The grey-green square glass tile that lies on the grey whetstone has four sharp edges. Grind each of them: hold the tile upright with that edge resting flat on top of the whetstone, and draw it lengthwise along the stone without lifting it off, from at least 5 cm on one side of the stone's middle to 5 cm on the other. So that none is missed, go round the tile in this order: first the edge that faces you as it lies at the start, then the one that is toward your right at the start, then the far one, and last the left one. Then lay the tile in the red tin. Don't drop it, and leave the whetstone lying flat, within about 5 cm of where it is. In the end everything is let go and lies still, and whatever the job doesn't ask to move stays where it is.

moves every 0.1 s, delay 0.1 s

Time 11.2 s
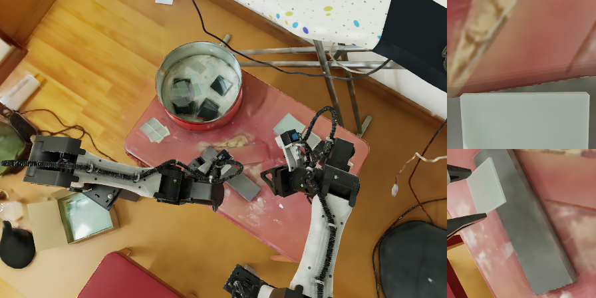C577 R523715284446579527583545534050 L490743289543578545566506425051

R470508517500494509500 L516464504521508470490
R472510515501495508500 L517463502520507470490
R475511513500495508500 L518461501518507471490
R480510510500496507500 L519459499514505473490
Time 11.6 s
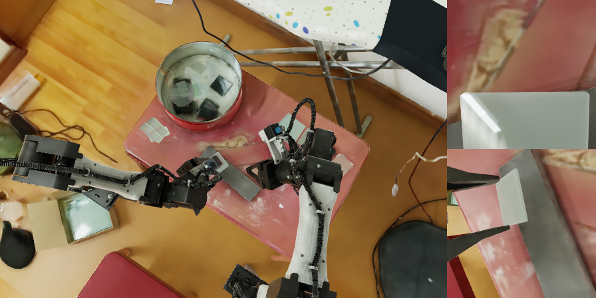C577 R514718288440577523578548540049 L489744291559561553560511421051

R482513507499497507500 L519459498512504475490
R484513505498497507500 L517462497510504478490
R485513503498497507500 L513469496509503481490
R487514502497497507500 L510476496508503485490
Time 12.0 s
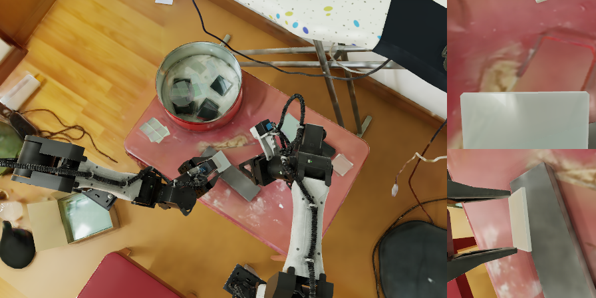C577 R510719290438575522575549544049 L491739291571544556558510419051

R490513501497498506500 L509479495506502487490
R490513500497497506500 L508479496504502489490
R489513499497496507500 L507480496502501491490
R488514498497495507500 L506482496501501493490
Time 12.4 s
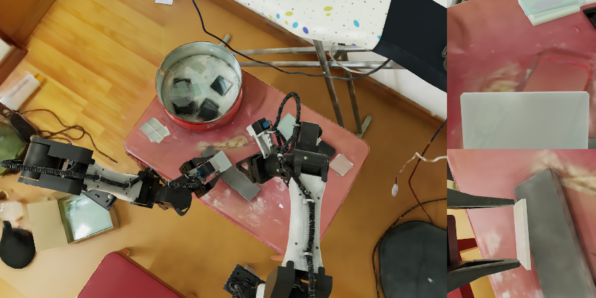C577 R508721291436574521573551546049 L492738291574536556557511418051

R489512498497496506500 L504485496501500494490
R491510498498496505500 L504485496501500494490
R493508497498497505500 L504487496501500495490
R495508497498497505500 L503490498500500496490
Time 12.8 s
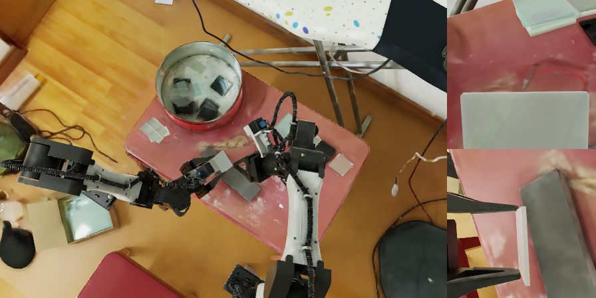C577 R506722291434573519571553546049 L493736291576533557557510418051

R495508497498498505500 L502493499
R495507498499498504500 L501495499
R496506498499498503500 L501496499
R498504498 L501496499
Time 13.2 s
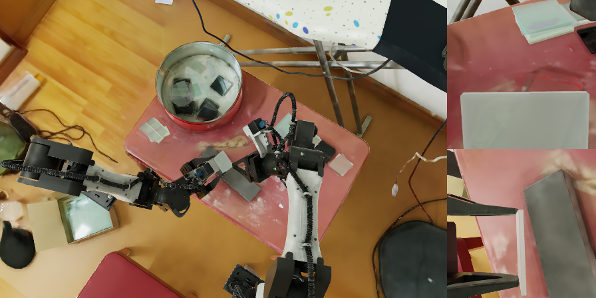C577 R505723291432571518570555547049 L493735290576531557557509418051

R499502499 L501496499
L501497500
L501497500
L501497500
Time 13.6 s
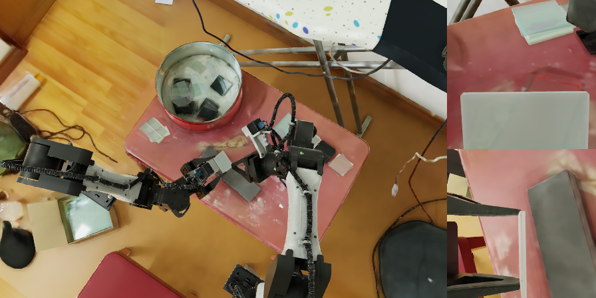C577 R505724291431570517568556548049 L493735290576531557557509418051

L501498500
hold
hold
hold
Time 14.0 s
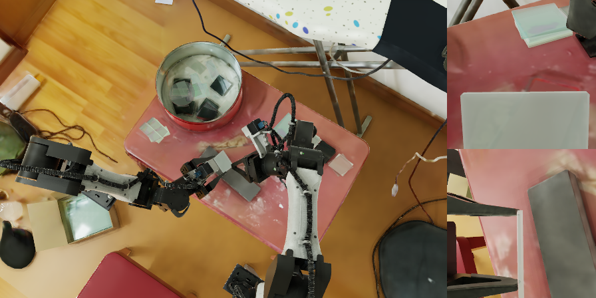C577 R505724291431570517568556548049 L493734290577530557557509418051

R492506501
R483511503
R484510503
R485509507
R489508509501503500500
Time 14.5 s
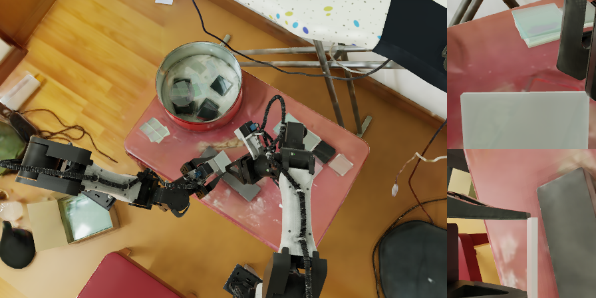C577 R500727290430570514566556549049 L493734290577530557557509418051

R490509509500503500500
R490509508500503499500
R492507508500503499500
R493507507500503499500
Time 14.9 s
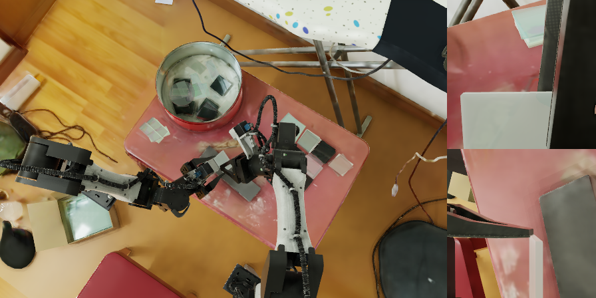C577 R497730291430570514566557549049 L493734290577530557557508418051

R495506507500503499500
R496507506500503499500
R496508506
R496509506
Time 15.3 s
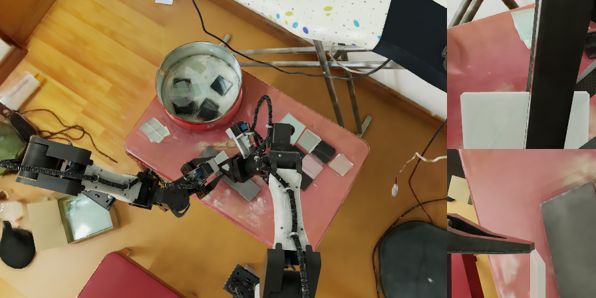C577 R495732291430570515566557548049 L493734290577530557557508418051

R497506506
R499504505
R501501505
R501501504
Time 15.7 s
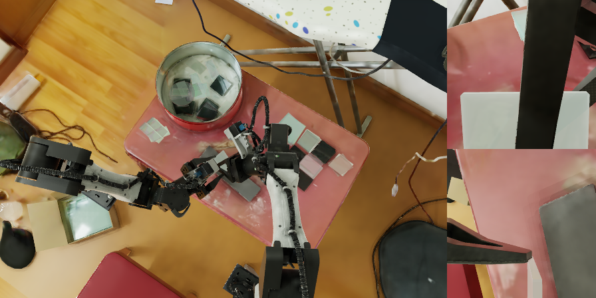C577 R494734292430569515566557548049 L493734290577530557557508418051

R501501504
R501501504
R501501503
R501501502
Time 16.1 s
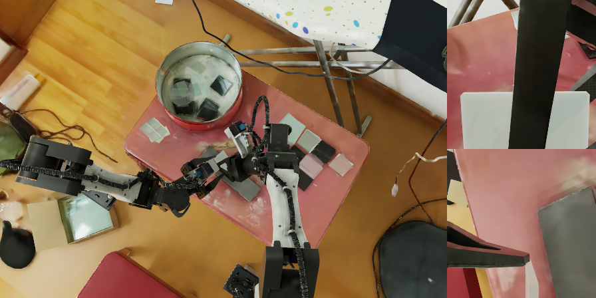C577 R494734292430569516567557548049 L493734290577530557557508418051

hold
hold
hold
hold
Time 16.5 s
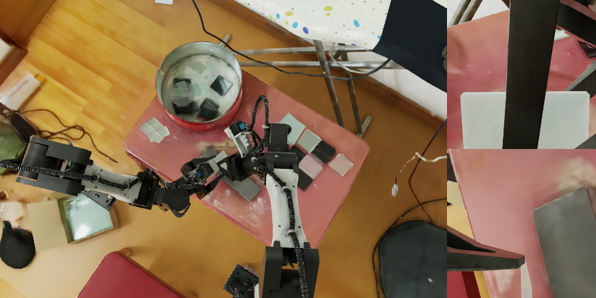C577 R494734293431570516568556547049 L493734290577531556557508418051

hold
R500499500501500500460
R500499500501500500460
R500499500500500500470
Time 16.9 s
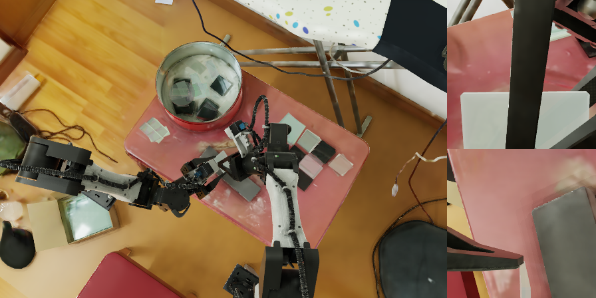C577 R494734293431571516568556547030 L493734290577531556557508418051

R500500499500500500491
hold
hold
hold
L500500500500500500528
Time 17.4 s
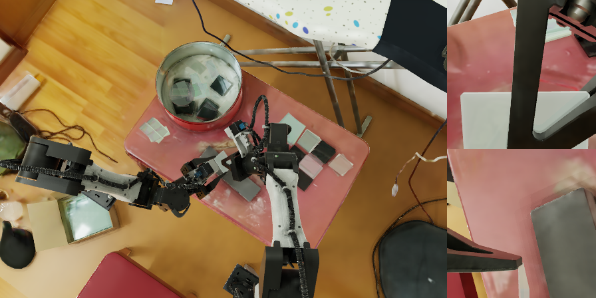C577 R494734293431571516568556547002 L493734290577531556557508418051

L500500500500500500528
L500500500500500500520
R499498500
R500498500
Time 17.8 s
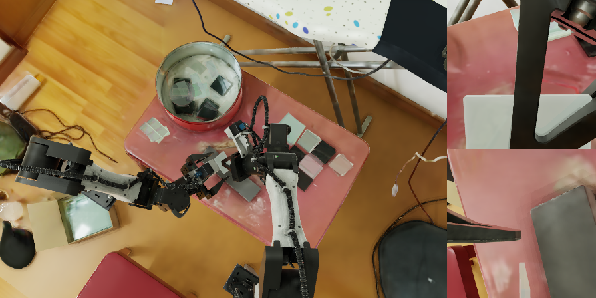C577 R494735293431571516569556546002 L493734290577531556557508418077

R500498500
R500498500 L492497495
R500498501 L484494489
R497499502504497495499 L474492481499499498500
R495499504508494491499 L465495479497496496500
R491500508512492485499 L459505481497493496500
R491499512516490482499 L459511484496490496500
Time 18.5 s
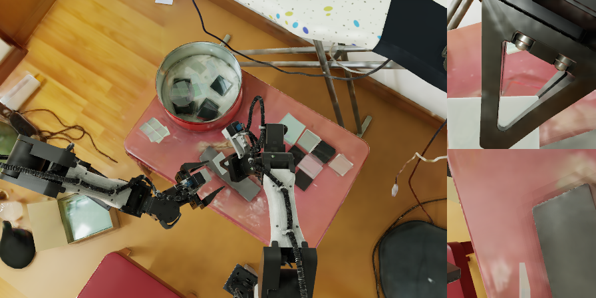C577 R492736292433573515569553548002 L489729281581528552554503416078

R491498517520489480499 L460512485496489495500
R492496521522489479499 L461511486496488493500
R493495524524489478499 L461511487496488492500
R494495526525489478499 L461512488497488492500
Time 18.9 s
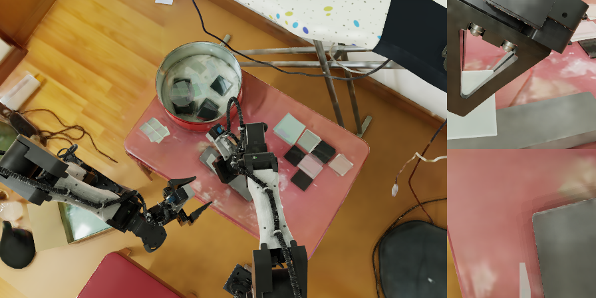C577 R487740292445582515570536561002 L481729271581525553556494417078

R497497525525489478499 L464513490497487493500
R500499524524490480499 L469512493498487493500
R504497520520493484499 L477509499500489494500
R506502515515496489499 L479509504502490494500
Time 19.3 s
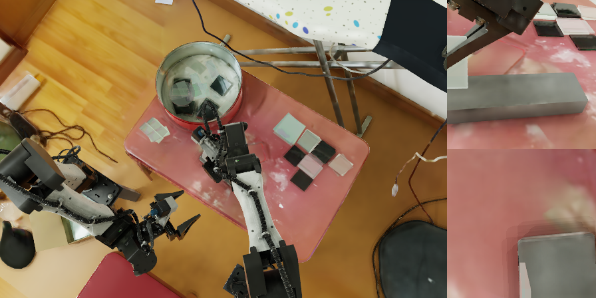C577 R484743296458588523567512573002 L473731262580523556560482422078

R507503513511498494499 L480508506503490495500
R506501512509499496499 L484506504503492495500
R504501512508499497499 L487503507505494497500
R503502512508499498499 L487503512507496499500
